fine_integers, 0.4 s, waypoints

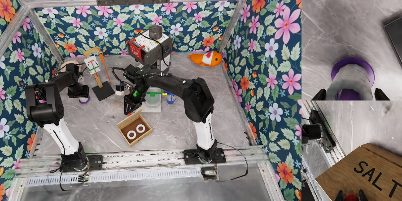R 197 65 157, -41 51 -76, 58 -50 -65, 16. L 383 355 45, 22 10 -97, 1 -99 -10, 58. Camera -188 -35 875, 53 -2 -85, -5 -100 -1
19729,6485,15671,-22420,-9654,2367,1593,38328,35530,4483,-30179,-50,-3350,5809

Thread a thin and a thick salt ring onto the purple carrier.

17323,5064,14798,-21897,-10530,-889,115,38469,35530,8339,-30179,-20,-3591,5766
